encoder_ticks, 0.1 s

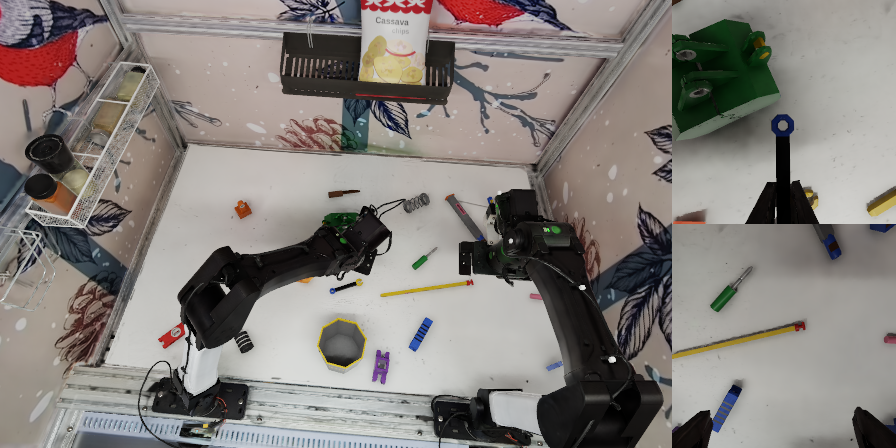R joints 5 79 75 -70 2 5, 285 -288 194, 26 0 -96, 0 -100 0, 89. L joints -48 113 83 -33 -15 -27, 348 -15 85, 47 -13 -87, -30 -95 -1, 8. Camera -92 14 935, 53 3 -85, 8 -100 1
2109,2945,2906,1253,2071,2104,89,1507,3331,2990,1674,1883,1744,8

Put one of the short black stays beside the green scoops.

2109,2945,2906,1253,2071,2104,89,1488,3403,3094,1670,1923,1818,0
